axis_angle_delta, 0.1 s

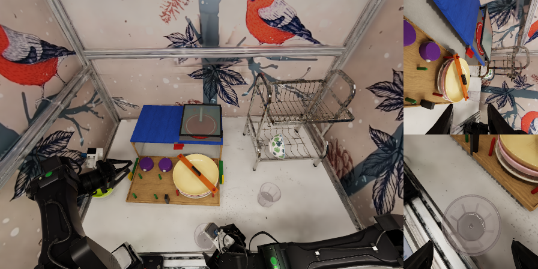R 62 24 106, 46 55 -70, 77 -64 -1, 89. L 265 320 252, 64 -66 -40, 14 -41 90, 40. Camera -48 61 797, 64 0 -77, -1 -100 -1

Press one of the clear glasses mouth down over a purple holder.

right position: 0.8 1.1 -1.7; rotation: -0.76 0.26 0.60 1.4; gripper: 9.0
left position: 0.0 0.0 0.0; gripper: 4.0
